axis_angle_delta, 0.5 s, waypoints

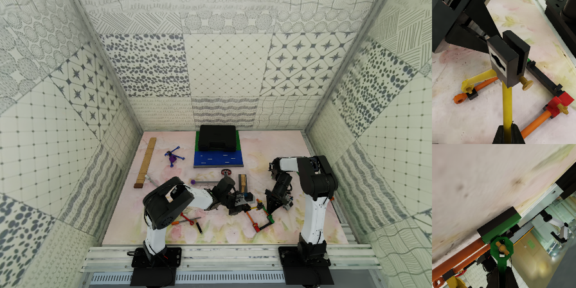R 175 -194 48, -71 46 -53, -70 -40 59, 6. L 190 -96 50, -14 -85 -51, -99 13 5, 7. Camera -99 53 877, 64 0 -77, -1 -100 -1

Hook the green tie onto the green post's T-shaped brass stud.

right position: -0.2 -0.2 0.0; rotation: -0.53 0.82 -0.20 3.3; gripper: 0.0
left position: -0.2 -0.1 0.1; rotation: 0.34 0.80 0.49 0.4; gripper: 0.0
